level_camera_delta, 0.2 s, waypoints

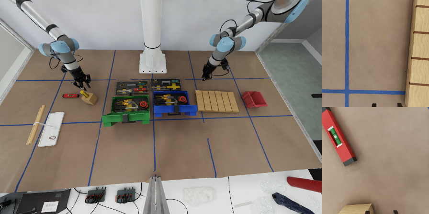R -551 738 494, 5 95 -29, 43 24 87, 36. L 390 683 587, 0 100 0, 6 0 -100, 31. Camera 807, 5 91 42, 100 -5 0

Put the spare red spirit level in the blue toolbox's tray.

R410503467525458511499 L500500500500500500501
